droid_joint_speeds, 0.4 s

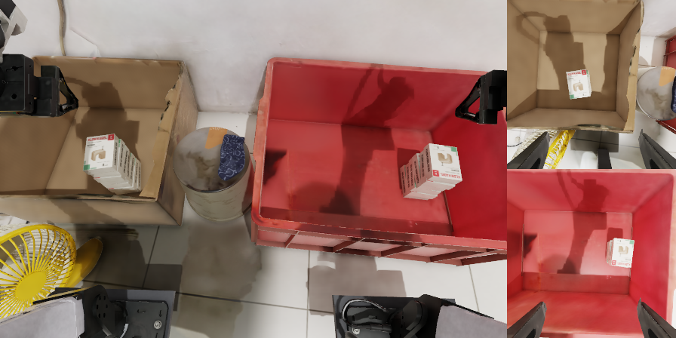R joints -19 80 85 -71 -7 -15, 300 -339 404, 42 -1 -91, -3 -100 -1, 85. L joints 14 78 85 -73 5 11, 294 320 415, 43 2 -90, 3 -100 0, 85. Camera 46 6 730, 43 1 -90, 3 -100 0

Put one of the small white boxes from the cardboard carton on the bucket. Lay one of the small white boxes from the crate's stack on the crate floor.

[-0.14, 0.22, -0.23, 0.33, 0.01, -0.06, 0.09, 0.03, 0.14, -0.31, 0.35, -0.05, -0.05, 0.08]
